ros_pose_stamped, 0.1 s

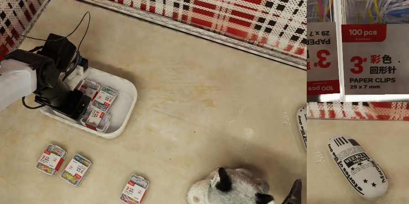R 378 -303 110, 98 -4 -22, -3 -100 5, 90. L 395 319 28, 10 -1 -99, -8 -100 0, 76. Camera 169 -13 787, 38 16 -91, 36 -93 -1
right_pose: {position: {x: 0.3781, y: -0.3030, z: 0.1099}, orientation: {x: 0.780, y: 0.003, z: 0.625, w: 0.027}}
right_gripper: {position: 0.0904}
left_pose: {position: {x: 0.3952, y: 0.3194, z: 0.0276}, orientation: {x: 0.998, y: -0.041, z: 0.050, w: 0.004}}
left_gripper: {position: 0.0762}

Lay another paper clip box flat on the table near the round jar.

right_pose: {position: {x: 0.3781, y: -0.3029, z: 0.1101}, orientation: {x: 0.780, y: 0.003, z: 0.625, w: 0.027}}
left_gripper: {position: 0.0498}
